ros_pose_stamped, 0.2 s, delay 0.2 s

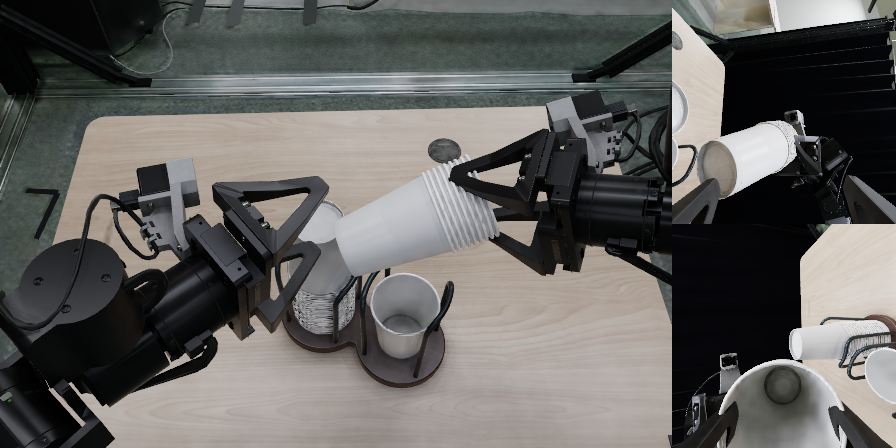R 329 -108 275, 37 87 -33, -2 -34 -94, 68. L 286 35 301, 66 -75 -6, -5 -12 99, 91. Camera 5 -3 718, 56 3 -83, 1 -100 -3
right_pose: {position: {x: 0.3289, y: -0.1081, z: 0.2751}, orientation: {x: -0.806, y: 0.118, z: -0.148, w: 0.561}}
right_gripper: {position: 0.0678}
left_pose: {position: {x: 0.2864, y: 0.0348, z: 0.3014}, orientation: {x: 0.696, y: 0.217, z: 0.278, w: 0.626}}
left_gripper: {position: 0.0909}

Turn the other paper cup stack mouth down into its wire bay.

right_pose: {position: {x: 0.3354, y: -0.1223, z: 0.3140}, orientation: {x: -0.675, y: 0.218, z: -0.206, w: 0.674}}
right_gripper: {position: 0.0635}
left_pose: {position: {x: 0.2939, y: 0.0308, z: 0.3128}, orientation: {x: 0.661, y: 0.272, z: 0.267, w: 0.647}}
left_gripper: {position: 0.0916}
